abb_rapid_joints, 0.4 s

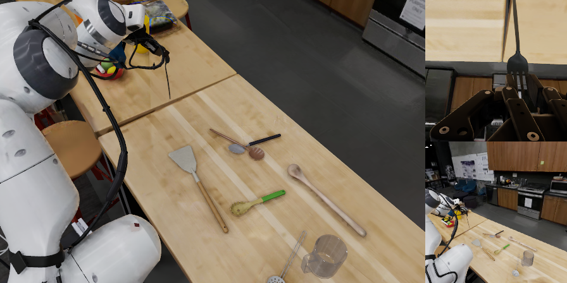R joints 86 43 -46 -91 -15 141 75, 576 522 222, 64 -15 -76, 21 98 -1, 24. Camera -12 -292 919, 46 47 -75, 71 -71 0
MoveAbsJ [85.8,42.9,-45.7,-90.7,-15.1,141.4,75.2], vmax, fine, tool0;
g_MoveTo 24.1;

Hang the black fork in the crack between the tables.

MoveAbsJ [85.1,44.3,-45.0,-92.0,-14.5,144.9,75.5], vmax, fine, tool0;
g_MoveTo 0.0;
